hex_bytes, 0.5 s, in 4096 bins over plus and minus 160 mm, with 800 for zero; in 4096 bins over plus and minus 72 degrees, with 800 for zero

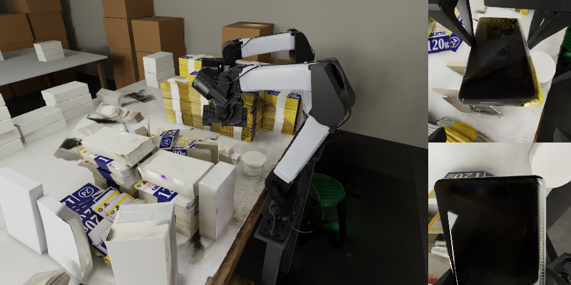R 50 440 922, -3 97 -23, 98 -2 -18, 77. L 39 406 809, 6 75 66, 100 0 -9, 94. Camera 715, 0 51 86, 100 0 0

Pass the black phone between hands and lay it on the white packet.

7FB80A7EB80E7FD8074C08108048097FE806808000
